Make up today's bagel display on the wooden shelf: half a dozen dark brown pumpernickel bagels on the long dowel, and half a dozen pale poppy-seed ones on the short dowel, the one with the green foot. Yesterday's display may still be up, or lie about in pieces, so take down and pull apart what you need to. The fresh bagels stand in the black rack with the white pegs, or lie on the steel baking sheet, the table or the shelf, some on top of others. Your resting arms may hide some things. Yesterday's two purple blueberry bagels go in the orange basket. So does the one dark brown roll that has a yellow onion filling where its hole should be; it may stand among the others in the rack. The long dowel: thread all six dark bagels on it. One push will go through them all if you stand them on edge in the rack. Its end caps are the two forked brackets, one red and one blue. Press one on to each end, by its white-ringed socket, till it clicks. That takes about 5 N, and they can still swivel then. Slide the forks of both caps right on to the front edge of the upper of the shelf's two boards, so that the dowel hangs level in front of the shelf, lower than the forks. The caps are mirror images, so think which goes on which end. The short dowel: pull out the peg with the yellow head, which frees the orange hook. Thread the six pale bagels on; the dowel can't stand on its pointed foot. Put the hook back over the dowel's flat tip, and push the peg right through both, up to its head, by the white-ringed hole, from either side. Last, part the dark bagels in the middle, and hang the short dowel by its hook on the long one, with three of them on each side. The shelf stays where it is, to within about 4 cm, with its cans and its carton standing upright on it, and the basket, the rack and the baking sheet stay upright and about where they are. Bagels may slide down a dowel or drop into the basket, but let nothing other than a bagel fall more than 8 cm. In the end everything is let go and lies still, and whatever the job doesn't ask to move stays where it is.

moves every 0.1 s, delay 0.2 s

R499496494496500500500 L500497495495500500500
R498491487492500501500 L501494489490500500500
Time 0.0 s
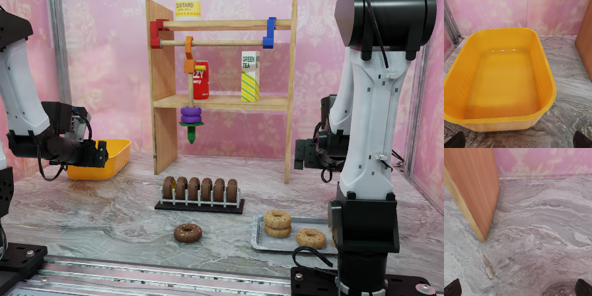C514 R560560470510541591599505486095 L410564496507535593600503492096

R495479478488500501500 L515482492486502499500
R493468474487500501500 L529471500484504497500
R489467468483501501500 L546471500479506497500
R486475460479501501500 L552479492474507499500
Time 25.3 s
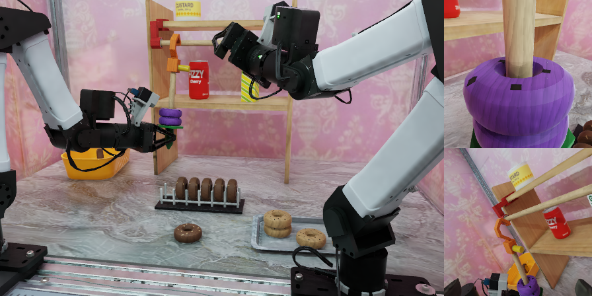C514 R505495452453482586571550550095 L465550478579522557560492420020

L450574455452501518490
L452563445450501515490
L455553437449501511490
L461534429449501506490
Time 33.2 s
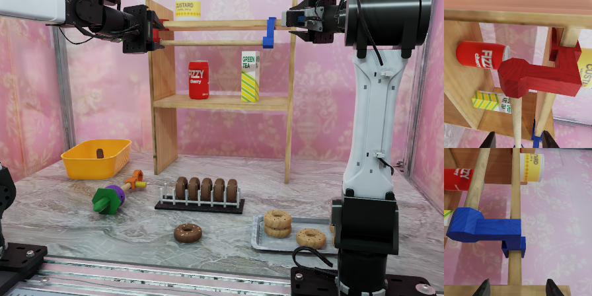C514 R540478489431497572500400495046 L464488493551517585504402517041

R487502523 L511503522
R487502518 L508501518
R487502514 L506500514
R487503509499501499500 L503500509
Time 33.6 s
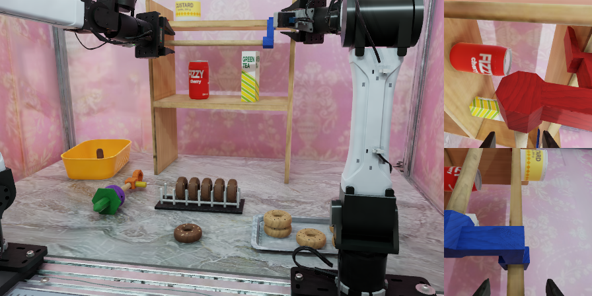C514 R535478496430497572501400496046 L469490500551517585504402518041

R487503507 L501500505
R491504506 L500500503
R495505505 L499501503
R498505505 L499501503
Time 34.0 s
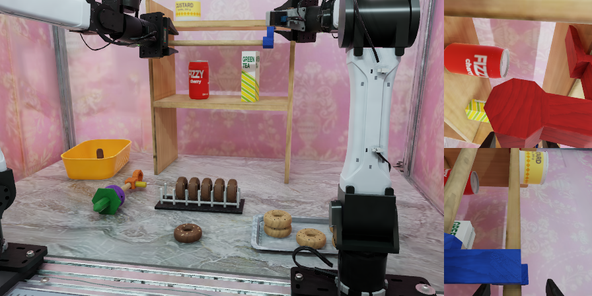C514 R532477497430497571500400496046 L470490501551516585504402517041

R498504504 L499501503
R498504504 L500501503
R498504504 L500502502
R498503503 L499502502
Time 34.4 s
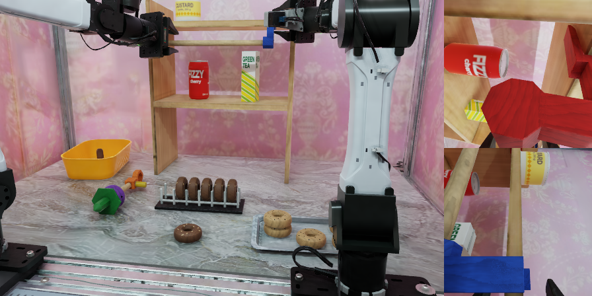C514 R532478497430497572500400496046 L470490501551516585504401517041

R499502502 L498501501
L498501501
hold
hold
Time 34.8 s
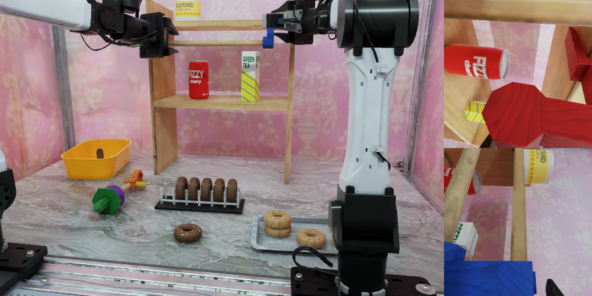C514 R531479498431498572500400497046 L470490502550516585504401517041

hold
hold
L500501500499500501465
L500501500499500501465
L500501500499500501483
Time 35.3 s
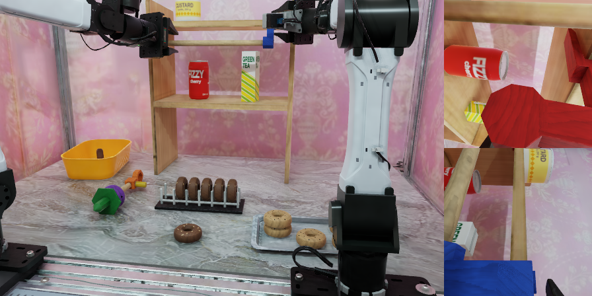C514 R531479498431498573499400497046 L470490502550516585504401517023

L500501500499500501493
L500500500499500500494
L500500500500500500493
R498500500
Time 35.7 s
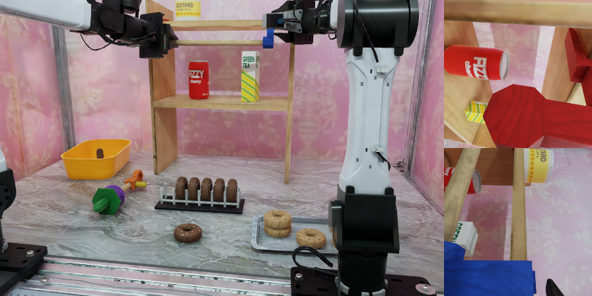C514 R531479498431498573499400497046 L470490502550517585504402517013

R496500500
R496500500
R498500500
hold
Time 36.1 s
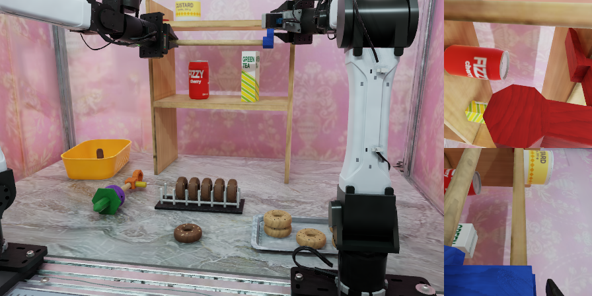C514 R530479498431498572500400497046 L470490502550517585504402517013

hold
hold
R501500501500501500473
R501500500500501500473
R501501500500500500486
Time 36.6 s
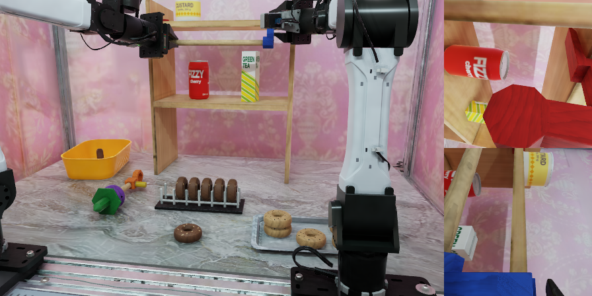C514 R530479498431498572500400497033 L470490502550517585504402517013

R501500500500500500490
R501499500500500500490
R501499500500500500490
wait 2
R500499498499500501490 L499500498
R500500496498500501490 L499500495
R503500494497500501490 L498500494
R507500493496500501490 L497500493
R510500492496500501490 L497499492
R513500491496500501490 L497499492
